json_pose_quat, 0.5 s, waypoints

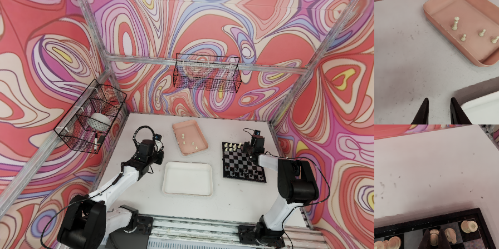R 473 -330 66, 76 -18 -62, -24 -97 0, 10. L 336 218 134, 73 -19 -66, -25 -97 0, 22. Camera -93 53 882, 65 3 -76, 7 -100 3
{"right": {"position": [0.473, -0.330, 0.066], "rotation": [0.051, 0.893, -0.108, 0.434], "gripper": 0.010}, "left": {"position": [0.336, 0.218, 0.134], "rotation": [0.053, 0.904, -0.113, 0.409], "gripper": 0.022}}

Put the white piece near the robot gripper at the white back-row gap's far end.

{"right": {"position": [0.472, -0.327, 0.045], "rotation": [0.048, 0.900, -0.100, 0.422], "gripper": 0.006}, "left": {"rotation": [0.054, 0.904, -0.114, 0.410], "gripper": 0.023}}
